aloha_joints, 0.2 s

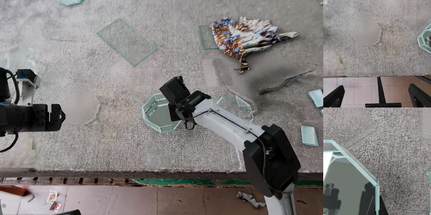R joints 40 122 96 -42 17 26, 413 -31 76, 46 1 -89, 16 -99 7, 4. L joints 13 77 97 -84 6 11, 273 352 305, 45 -1 -89, 1 -100 1, 95. Camera 5 2 867, 47 5 -88, 2 -100 -5
[0.222, 1.341, 1.690, -1.470, 0.111, 0.184, 1.00, 0.691, 2.127, 1.674, -0.726, 0.295, 0.453, 0.04]

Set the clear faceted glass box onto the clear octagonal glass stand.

[0.222, 1.341, 1.690, -1.470, 0.111, 0.184, 1.00, 0.652, 1.988, 1.551, -0.659, 0.352, 0.593, 0.00]
